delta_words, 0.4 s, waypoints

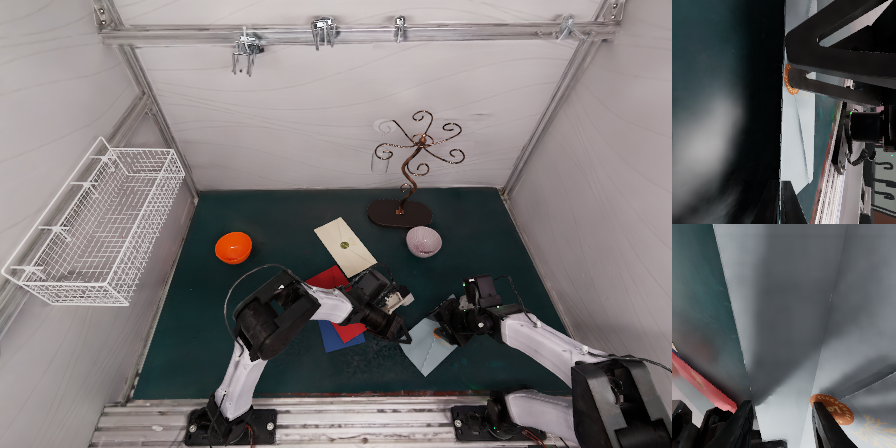R 257 855 356, -45 84 31, 52 52 -67, 42. L 179 863 315, 78 54 -31, 37 -80 -47, 1. Camera 883, -1 77 64, 100 1 0

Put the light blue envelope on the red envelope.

R right 30 up 80 near 10 tipnear 10 ccw 1 tipright 6 open 6 L left 10 up 30 away 5 tipleft 1 close 1
